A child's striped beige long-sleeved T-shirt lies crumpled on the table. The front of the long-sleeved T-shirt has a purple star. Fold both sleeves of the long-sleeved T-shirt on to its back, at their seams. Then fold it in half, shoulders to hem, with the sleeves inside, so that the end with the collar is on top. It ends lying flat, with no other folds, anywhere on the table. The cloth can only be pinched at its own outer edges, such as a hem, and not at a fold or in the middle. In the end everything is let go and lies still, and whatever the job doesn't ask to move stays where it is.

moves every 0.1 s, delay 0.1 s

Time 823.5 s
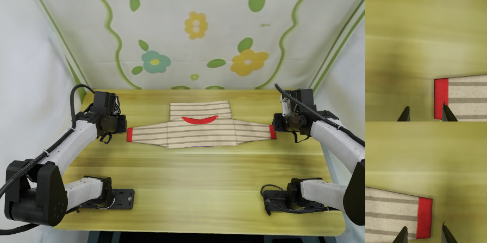C559 R588693362501587549600501498032 L433692361500589546600497505030

L500502498502505503500
L500501498502504502500
hold
hold
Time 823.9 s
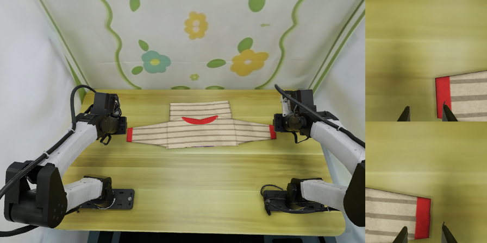C559 R589693362502587549600500497032 L433692361500588547600500500030

hold
hold
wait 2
R500506501 L503506501500498499500
R501512501500501500500 L506513501
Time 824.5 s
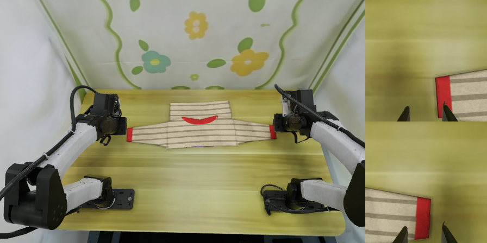C559 R589693363502587550600500497032 L433692361500588548600501498030

R501522501499503500500 L508523501499496499500
R502528500497504500500 L508528499498494500500
R503530498496504500500 L507528498497493500500
R504523498496503500500 L503521498498493500500
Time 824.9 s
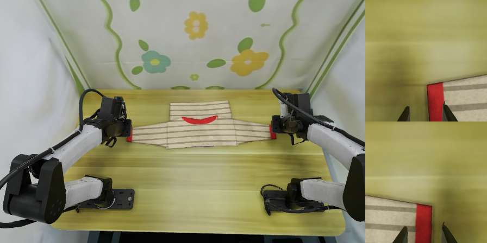C559 R589698364502586552600500495032 L436698362500586550600501498030

R503519498497502500500 L500517498498494500500
R503517499497502500500 L499515499498495500500
R503517497497502499500 L499515499498496500500
R503516497497502499500 L500515498498496499500
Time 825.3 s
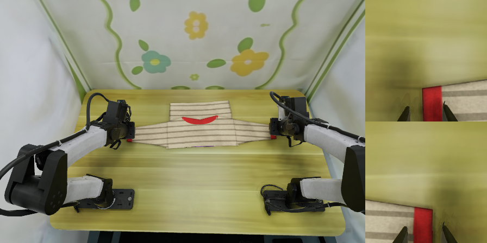C559 R589703364502586551600501494032 L437703362498586550600501502030

R503514498497502499500 L500514497498496499500
R503512498497502499500 L499511497498497500500
R503512498497501500500 L499511498498497500500
R502513497 L499512498498498500500
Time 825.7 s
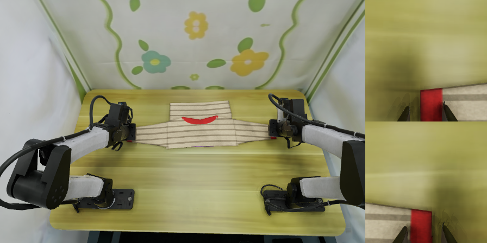C559 R589706365503586551600501493032 L438706363498586551600501503030

R502511497 L499512496497498500500
R502510495497501499500 L499512493495499499500
R502510494496501500500 L500511492495499499500
R502510494496501500500 L500511492495499499500
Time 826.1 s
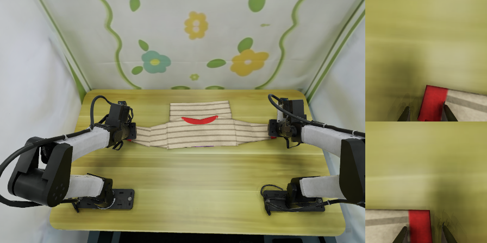C559 R589706365503585552600501493032 L438706364497585553600501504030

R502510494495500500500 L500511491495499499500
R502510494495500499500 L500511492495499499500
R502510493495500499500 L500511492495499500500
R502510494496500500485 L500511491495500500487
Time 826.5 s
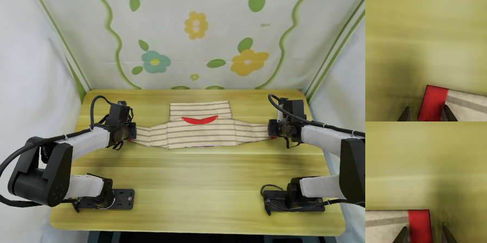C559 R589706366503585552600501493032 L438706364497585553600501505030

R502510494495500500485 L500511491494500500487
R503510493495501499493 L498511491495499500493
R501509492495500499500 L497511491495499500500
R501509492495500500500 L498511491494499500500
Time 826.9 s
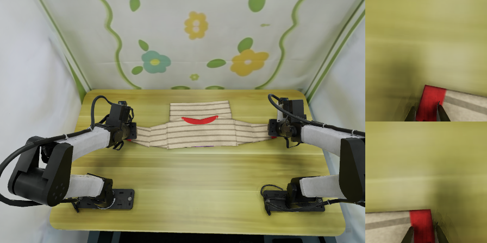C559 R589706366504585553600501492019 L438706364497585553600501504019

R501509492495500500500 L498511491494499500500
R501509492495500500481 L498510491495499500482
R501509492495500500481 L498510492495499500482
R500510492495499501488 L499511491495500500486
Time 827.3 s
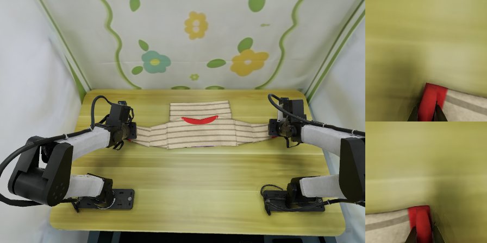C559 R590706366505585553600499491014 L438706364496584553600501505015

R500509492495499501488 L499511491494500500486
R499509492495499501488 L499511491494500500486
R499509492495499501490 L499510491495500499490
R499509492495499501490 L499509492495500499490
R499509492495499501490 L499511491494500500490
R499509492495499501490 L500511491494500500490
R499509492495499501490 L500510491495500499490
R499509492495499501490 L499509492495500499490
R499509492495499501490 L499510491495500500490
R499509492495499501490 L499510491494500500490
R496501492495499500490 L499510491494500500490
R493494493495499500490 L499510491495500499490
R488479495496499499490 L499509492495500499490
R484466500499499498490 L499510491495500500490
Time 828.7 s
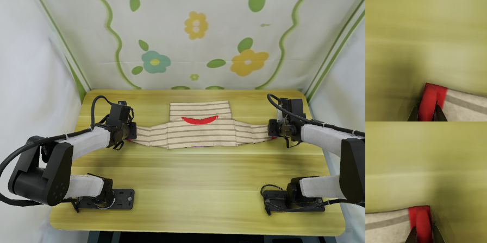C559 R589706364505587548600499492014 L438706364496584553600501505015

R485456509503500498490 L500510491495500500490
R485445519508502498490 L499510491495500499490
R485441520509502498490 L499510491494500500490
R484440518508502498490 L499510491494500500490
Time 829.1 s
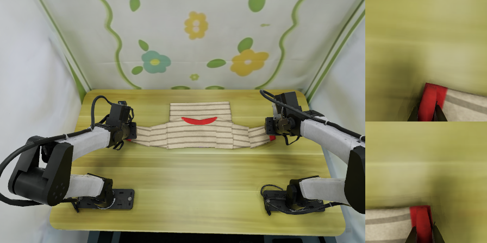C559 R583698361506590542600495495013 L438706364496584553600501505015

R489452516508503499490 L500510491495500499490
R487453515508503499490 L499509492495500499490
R485452511507502498490 L499510491495500500490
R479446513507502498490 L500510491495500499490
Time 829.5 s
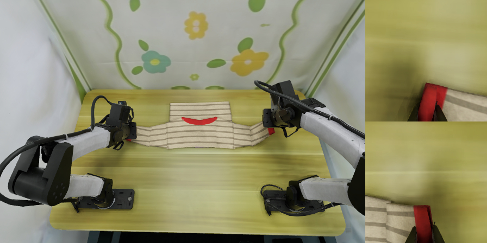C559 R580688363509590543600493495013 L438706364496584553600501505015

R486457514507503499490 L499510491495500499490
R482464513506503498490 L499510491494500500490
R476467508504502496490 L499511491494500500490
R468462509505500496490 L499510491495500499490
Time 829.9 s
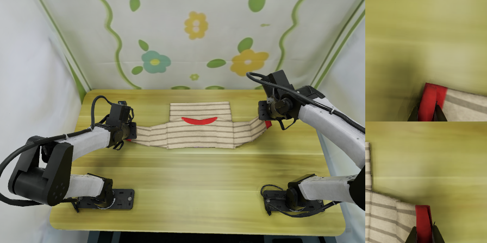C559 R572676364511589544599489497013 L438706364496584553600501505015

R478467510507502498490 L499509492495500499490
R476472510507503498490 L500510491494500500490
R471475508505502496490 L500510491495500500490
R461474508505501496490 L499510492495500499490
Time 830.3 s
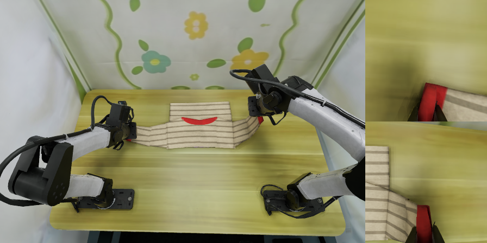C559 R563669365514588545599484499013 L438706364496584553600501505015

R473477509506502498490 L499510491495500499490
R473481509506503498490 L499510491494500500490
R469484507506502496490 L500511491494500500490
R458487507506501495490 L500510491495500499490
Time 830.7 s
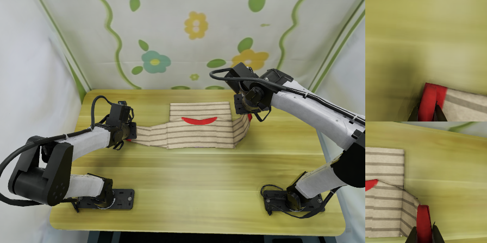C559 R552666365518587545598479502013 L438706364496584553600501505014

R470488507505502497490 L499509492495500499490
R471492508506502497490 L499510491494500500490
R469494508506502496490 L499510491495500500490
R460499507506501495490 L500510492495500499490
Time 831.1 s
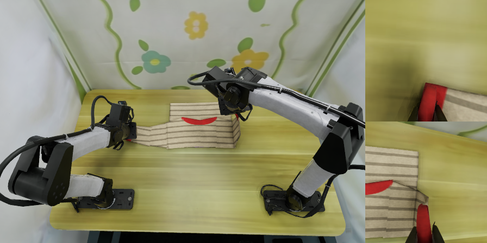C559 R542666366522586546596473503013 L438706364496585553600501505014

R470499506505502497490 L499510491495500499490
R473502507506502497490 L499510491494500500490
R471504507506502496490 L499511491494500500490
R464511506506500494490 L499510491495500499490
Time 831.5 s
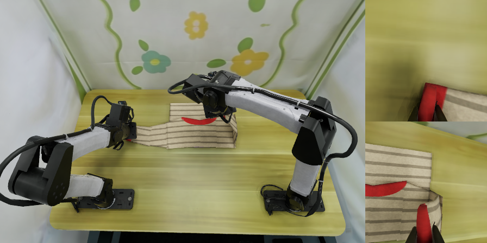C559 R530670366528584547594466504013 L438706364496585553600501505014

R473509505505501496490 L499509492495500499490
R477512506505501496490 L500510491494500500490
R477512507505501496490 L500510491495500500490
R473517507505500494490 L500510492495500499490
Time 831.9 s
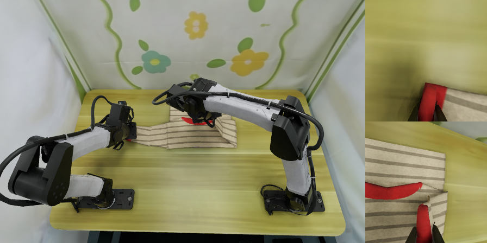C559 R521677366533581548592460505013 L438706364496585553600501505014

R476521505504500494514 L499510491495500499490
R480520505505500496510 L499510491494500500490
R489510506505501499527 L499510491494500500490
R493503506505501502518 L499510492495500499490
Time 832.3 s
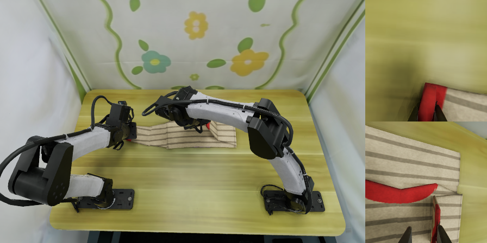C559 R515687366539579548588453506028 L438706364496585553600501505014

R495494507505500506512 L499509493495500499490
R498491506504500507500 L500510491495500500490
R502476503502498512500 L500509491495500500490
R501458503501497518500 L500509491494500500490
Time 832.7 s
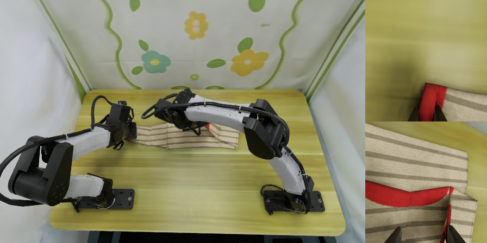C559 R514691367537579549589456505044 L438706364496585553600501505014

R505448503500495521500 L504498493495500500490
R511450505499494522500 L509487496495500501490
R518465503498493516500 L513473500497500502490
R521477501497493511500 L517460509
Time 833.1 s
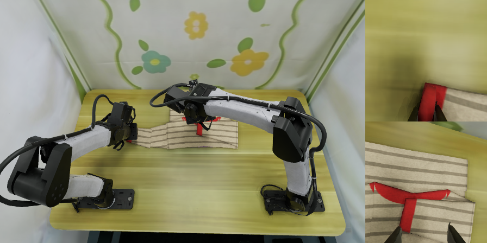C559 R515679367517584552597475507044 L439706361495588547600503503014

R521485499497493508500 L518449518505498501490
R514488500498494506500 L514453523509497499490
R514485501499494506500 L514452523509497499490
R515484502500494507500 L514451518507497501490
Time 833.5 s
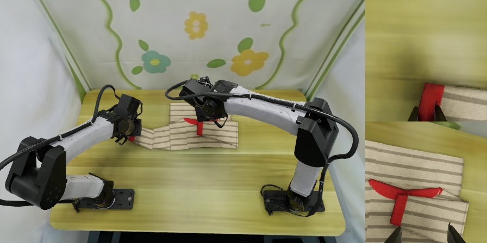C559 R522677367509586549598482513044 L444697361494590543600506502014

R520482502500494508500 L518443521508498501490
R515482502501495507500 L514453521508497500490
R519484501500493507500 L514456518507497501490
R524487500500491507500 L517456515505497502490
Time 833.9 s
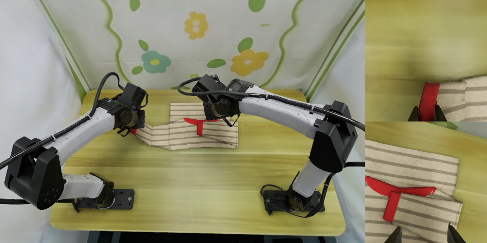C559 R527675367504587549598487516044 L448686363493589545600508501014

R528488500499491507500 L519454516507498502490
R531487499500488506500 L521458517508497501490
R533491498499485505500 L520464513507497501490
R538494496499483504500 L521467512506498501490
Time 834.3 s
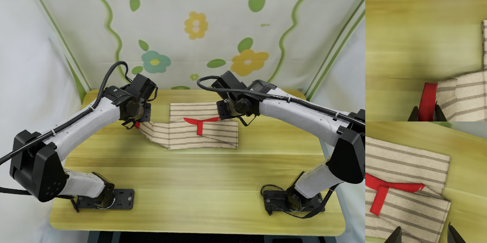C559 R536675367496588548597493521044 L454677365490589545599512500014

R523493497500486504500 L514473511506497500490
R522493497500484504500 L515474511506497500490
R525494497500483504500 L517474509505498501490
R536496497500482504500 L523472510506499501490
